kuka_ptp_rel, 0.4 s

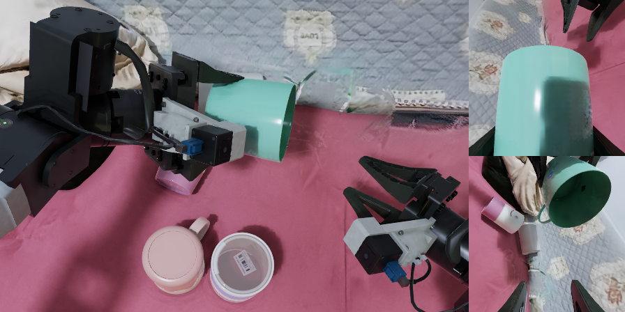R joints -9 63 29 11 -59 -76, 306 -154 228, 61 76 -20, 53 -22 82, 45. L joints -19 87 68 -18 42 74, 355 6 272, 34 -83 -44, -76 4 -65, 80. Camera 108 -23 744, 38 4 -92, 9 -100 0

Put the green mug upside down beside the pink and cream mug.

R: PTP_REL {A1 7.02, A2 30.32, A3 27.63, A4 -19.51, A5 5.10, A6 -6.44}
R: GRIP(45.9)
L: PTP_REL {A1 7.73, A2 -6.10, A3 1.25, A4 -17.96, A5 1.28, A6 -27.44}
L: GRIP(38.9)
